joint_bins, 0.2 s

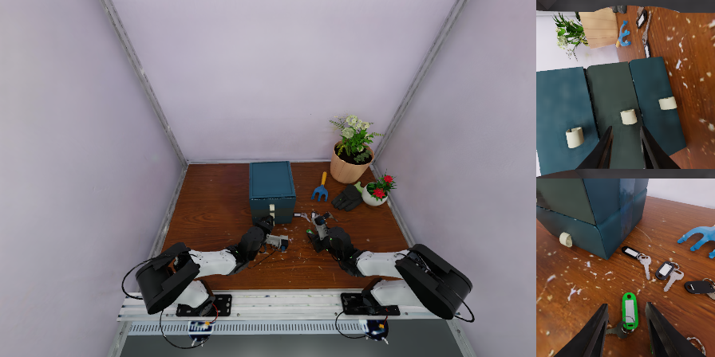R joints 36 78 11 36 4 2, 271 -130 43, 74 43 -52, 51 -86 0, 43. L joints -51 81 22 41 -24 89, 291 61 114, 86 -42 -29, -21 23 -95, 36. Camera -115 65 867, 65 0 -76, 0 -100 -1

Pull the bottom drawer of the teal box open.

129 131 127 132 130 129 121 121 137 127 139 113 99 102
